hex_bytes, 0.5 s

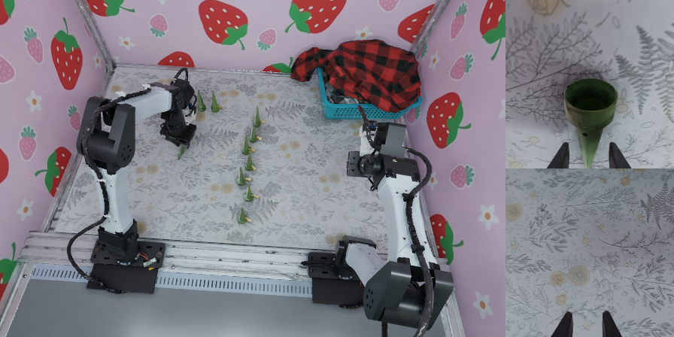R 315 720 427, 4 83 56, 100 0 -6, 22. L -218 850 569, 0 100 1, 96 0 -29, 30. Camera 876, 2 87 49, 100 -2 0

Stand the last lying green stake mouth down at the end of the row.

800800800800800800C2280180B7DA800804805FFF
